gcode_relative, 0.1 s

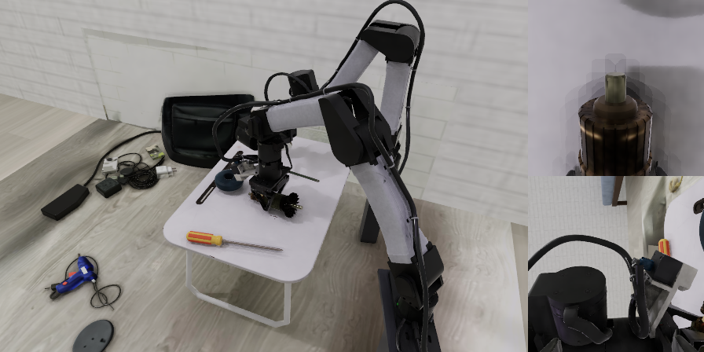R 345 -180 150, 57 82 -9, -7 -6 -100, 67. L 317 -50 16, -3 3 -100, -41 -91 -1, 43. Camera 235 687 679, 11 -78 -61, -99 -14 0

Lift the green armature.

T1 G91 G1 X-0.3 Y2.4 Z-0.1 A0.1 B0.1 C0.5 S67.3
T2 G91 G1 X-0.7 Y0.5 Z8.7 A-0.5 B0.1 C0.4 S0.0
